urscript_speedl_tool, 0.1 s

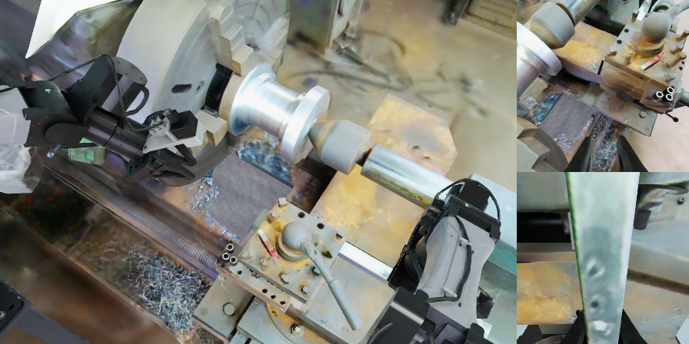R 250 788 238, -3 100 0, -55 -1 -84, 26. L -117 670 399, 73 68 -6, -8 0 -100, 25. Camera 925, 0 86 50, 100 0 0

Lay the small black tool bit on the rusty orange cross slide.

speedl(in_tool([-0.066, 0.006, 0.005, -0.01, 0.01, -0.07]), a=5) # right
rq_move(255) # right
speedl(in_tool([0.000, 0.000, 0.000, 0.00, 0.00, 0.00]), a=5) # left
rq_move(183) # left
